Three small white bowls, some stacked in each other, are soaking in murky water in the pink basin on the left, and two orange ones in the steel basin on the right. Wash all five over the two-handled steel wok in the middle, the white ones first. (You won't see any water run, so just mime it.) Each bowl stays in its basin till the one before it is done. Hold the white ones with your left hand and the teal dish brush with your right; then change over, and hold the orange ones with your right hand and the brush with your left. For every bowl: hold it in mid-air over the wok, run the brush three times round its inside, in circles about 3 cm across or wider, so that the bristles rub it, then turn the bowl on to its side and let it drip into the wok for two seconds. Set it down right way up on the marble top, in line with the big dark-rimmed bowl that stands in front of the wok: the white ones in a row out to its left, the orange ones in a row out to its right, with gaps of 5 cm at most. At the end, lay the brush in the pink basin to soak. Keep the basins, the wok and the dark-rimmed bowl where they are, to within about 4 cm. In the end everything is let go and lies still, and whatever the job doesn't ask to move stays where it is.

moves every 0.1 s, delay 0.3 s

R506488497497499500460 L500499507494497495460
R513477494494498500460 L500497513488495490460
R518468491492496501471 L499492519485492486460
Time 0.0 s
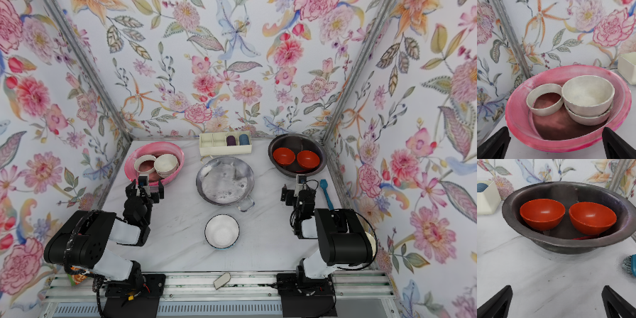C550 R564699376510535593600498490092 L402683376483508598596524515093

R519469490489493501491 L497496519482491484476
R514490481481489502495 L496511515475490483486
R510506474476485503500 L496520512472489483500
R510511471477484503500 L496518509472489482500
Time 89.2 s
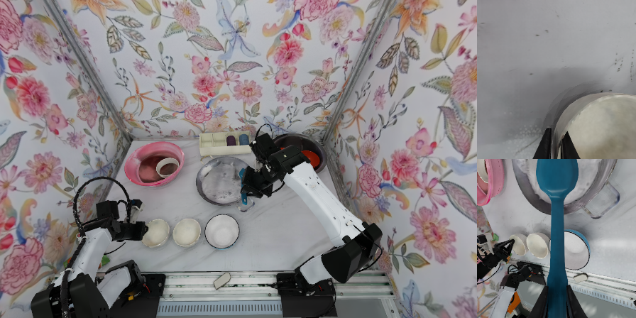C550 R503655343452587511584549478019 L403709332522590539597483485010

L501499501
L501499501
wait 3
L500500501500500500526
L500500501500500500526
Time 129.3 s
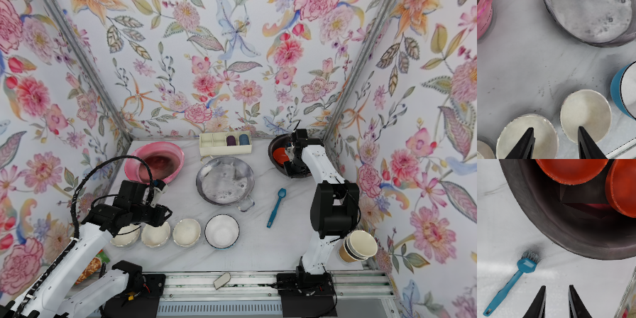C550 R562688384507597523597488521024 L433680337533584544590487458044

R534481560516484490500 L542487519511497497500
R531481552516487491500 L534484520511496496500
R527488546516488490500 L535479524512494495500
R523494542516488490500 L541475525514494494500
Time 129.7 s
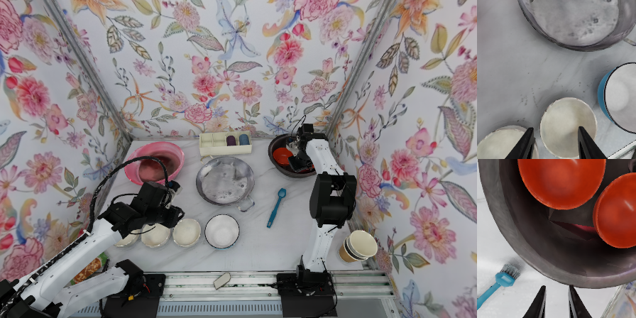C550 R567689392505597524594487533024 L442682337532584544589489455044

R524500547516487490500 L549474525514495493500
R522496544516490490500 L538476523513495493500
R521487539517494491500 L537475525513494492500
R519473536519497492500 L541475524513494492500
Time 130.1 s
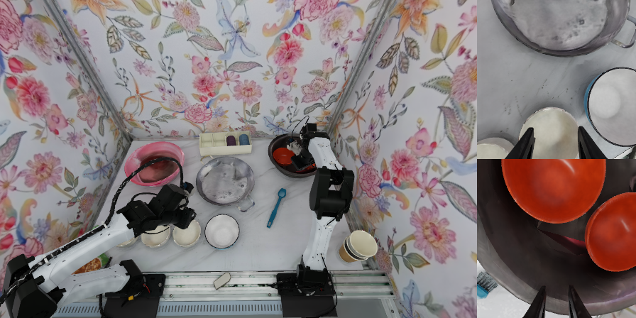C550 R571695400503597524588486546024 L455684337531585543588492452044

R518467534519499492500 L551475524513495493500
R518467532518500492500 L541477521512495492500
R518468530517501492500 L539477522512494492500
R518468530517502493500 L541476520512495492500
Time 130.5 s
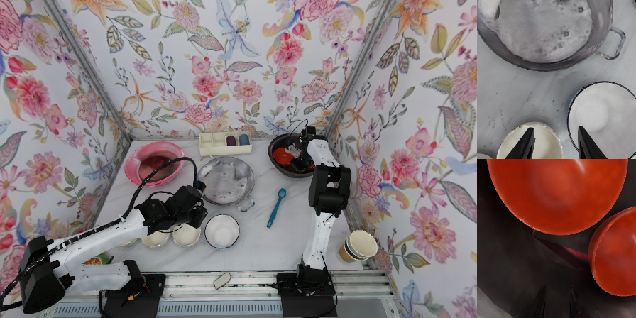C550 R572701402501597523584486553024 L465684339531583546587494452044

R517469529517502493500 L551477521512496493500
R514471525515502494500 L542478518511496492500
R509476519512501495500 L540480519510495492500
R504480513509500497500 L542481519510495492500
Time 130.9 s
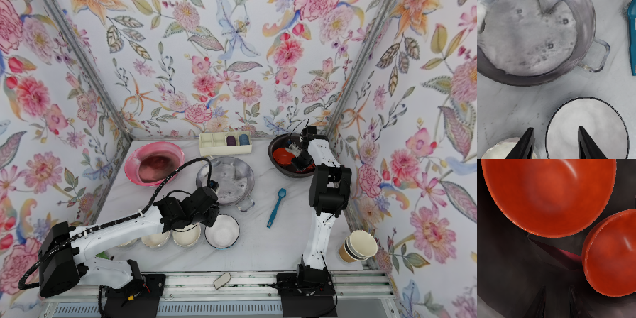C550 R574700404503596527583483553024 L477684340531582549587496451044

R501486509506500499500 L551482519511496492500
R500494505 L542484516510497492500
L540486516510497492500
R499504499 L542487518511496492500
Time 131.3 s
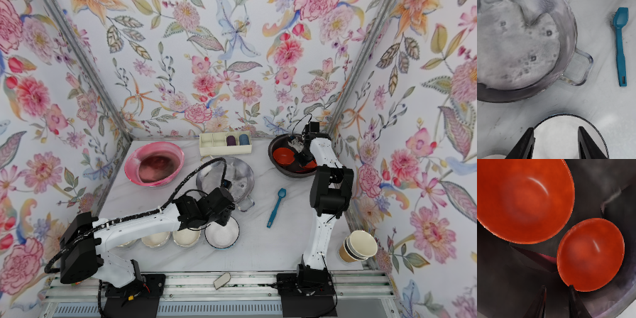C550 R577694409508593536583474550024 L488684342531580551587497451044

R499505498 L551490519511496492500
R499505498 L542489515510497492500
R499504498 L540492515510496492500
R498504498 L540494516510496492500
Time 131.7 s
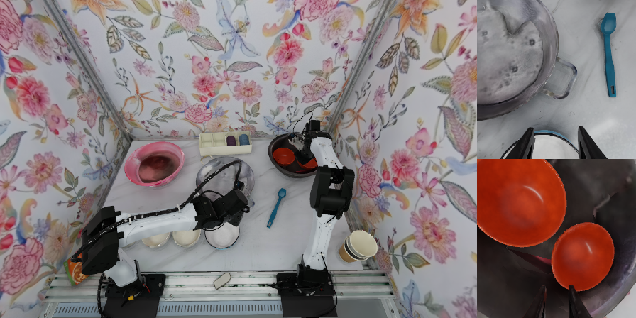C550 R577693410508592539583472549024 L499687343532579552586499449044

R499504498 L549498517510496491500
R499504498 L539496515509497492500
R499504498 L537498514509497492500
R499504498 L538498515509497492500
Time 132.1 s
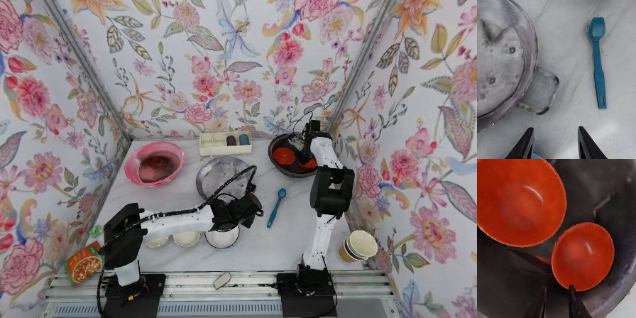C550 R577693410508592539583472549024 L509691344532578554586501449044

R499504498 L544501515510497492500
R499504498 L537500513509497492500
R499504498 L531499512508497493500
R499504498 L528494513508496492500
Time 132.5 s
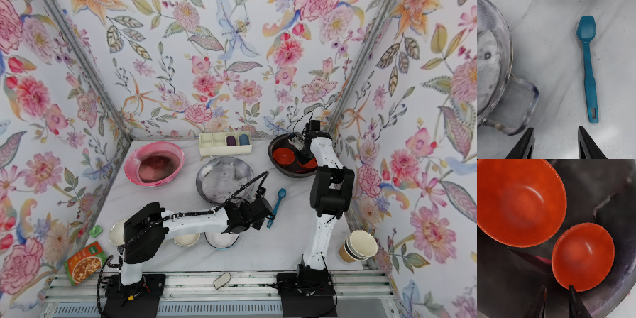C550 R577693410508592539583472549024 L519698344532577555585502448044

R500504498 L530491514508496491500
R500503499 L527492513508496492500
R500502499 L524492511508496493500
R500502499 L521491511508496493500
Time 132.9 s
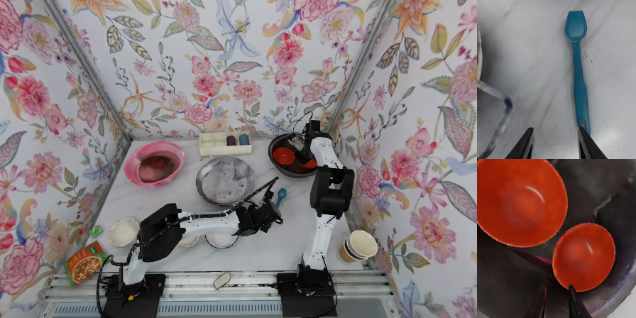C550 R577693410508592539583473549024 L525703345532576556585503447044

L520489511507496493500
L519489511507497493500
L519489512507497493500
L518491511507497493500
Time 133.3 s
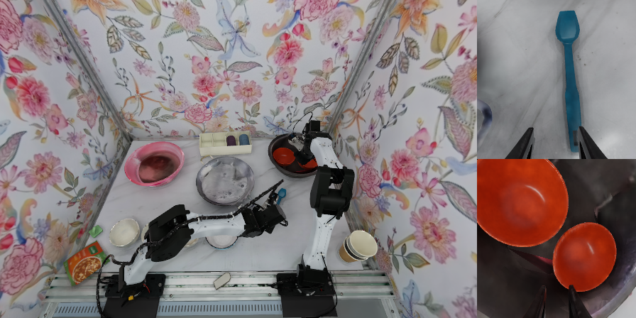C550 R577693410508592538583473549024 L529706345532575557585504447044

L516489510507497493500
L514487510507497493500
L513484510507497493500
L513483510507496493500
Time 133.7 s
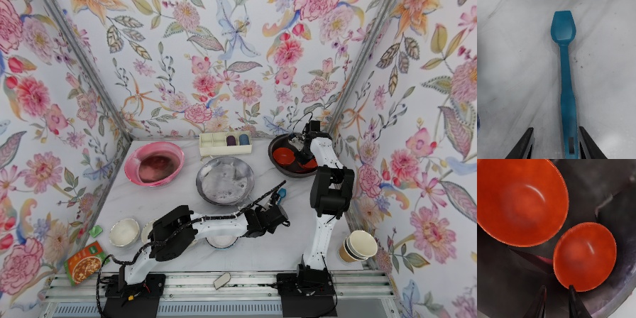C550 R577693410507592538583473549024 L532708346533575557585504447044

L513484510507497493500
L512484510506497493500
L510488508505497494500
L506492506504498496500
L504496504502498498500
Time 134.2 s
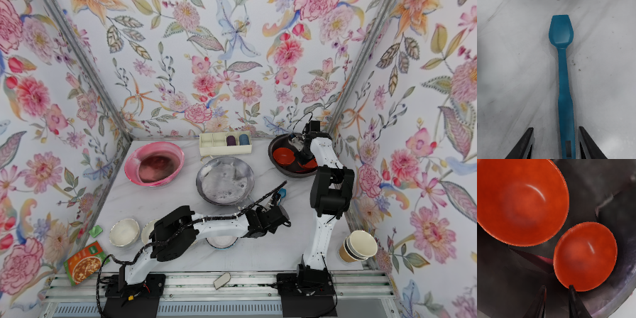C550 R577693410507592538583473549024 L533707346534573559585503447044

L501499501
hold
hold
hold
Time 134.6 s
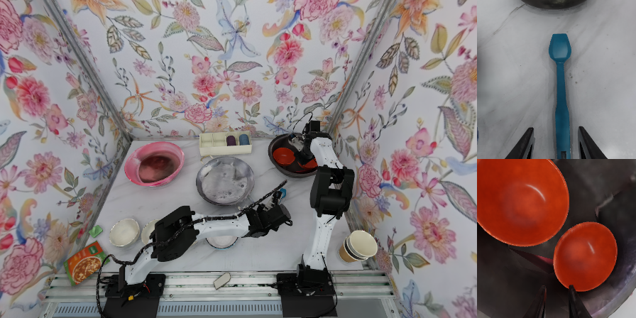C550 R577693410507592538583473549024 L535704348535569563586502450044

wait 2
R500513504497502498500 L504512499500498500500
R501524507495504497500 L508522498500495499500
R502523507495504497500 L508522498500495499500
R503520511498503497500 L505522498500497500500
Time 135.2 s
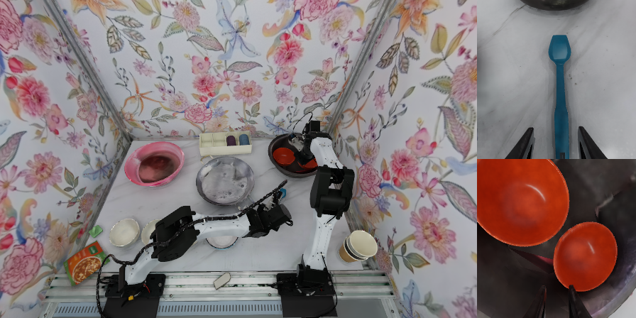C550 R577693410507592538583473549024 L535704348535569563587501450044

R501510514502502498500 L503515501
R501504517504501498500 L503509503
R501504518505501498500 L503507503501499498496
R501504517505501498500 L501506502
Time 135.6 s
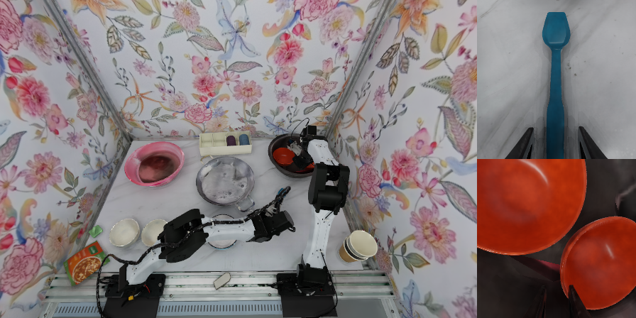C550 R578704410509595530584476550024 L537713346532570563588503453044

R501503515505501498500 L500505502
R501502514504501498500 L500505502
R501503513504501498500 L499506502
R500502511503501499500 L498510501
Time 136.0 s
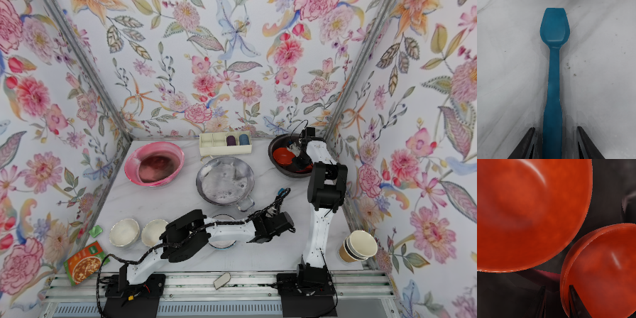C550 R578708411509595530584476549024 L538715347533570564588501453041

R500498510503501499500 L497511501
R500496509503501499500 L496511501
R501494509504501498500 L495510501
R501494509504501498500 L495510500
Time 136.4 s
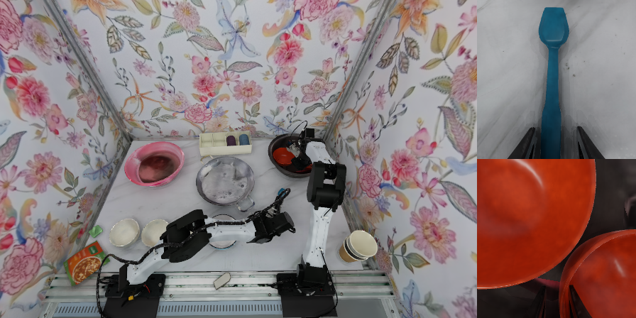C550 R578710412509595531584476549024 L538715347533569564588501453041

R501494509504501498500 L495509500
R500495508503501499500 L494509500
R499495506 L495508500
R499496505 L496505501
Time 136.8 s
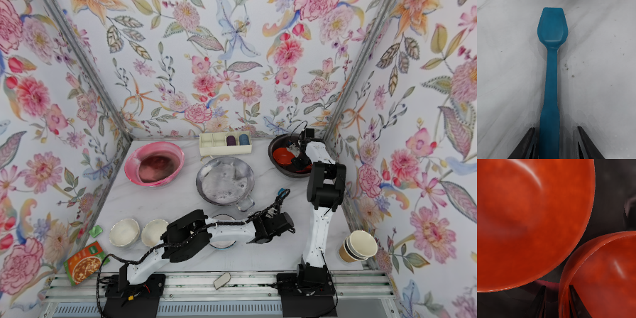C550 R579710413509595531584475549024 L539716347534569564588500453041

R500499502 L497505500
L497505499
L497505498
L497505499
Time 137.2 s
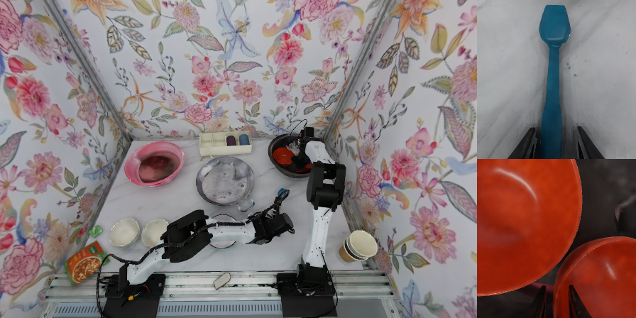C550 R578708415510594534584474548024 L538716347534568565589500454041

L497505499
L497505498
L498505498
L497505498
L497505498
R501502500 L497503498
R503503501 L497501498498501503500
R502503501500499500475 L497501498498501503460
R502502501500499500475 L497501498499501503460
R501500500500499499492 L499501497498501502482
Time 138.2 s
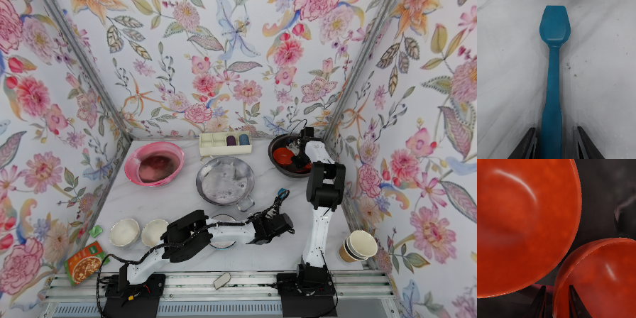C550 R578709415510594534584474548024 L538716347534568565589500454041

R500502498499499500494 L499501497498501502481
R500502498499499500494 L499501497498501502481
R500502498499499500494 L499501497
R500502498 L499486498
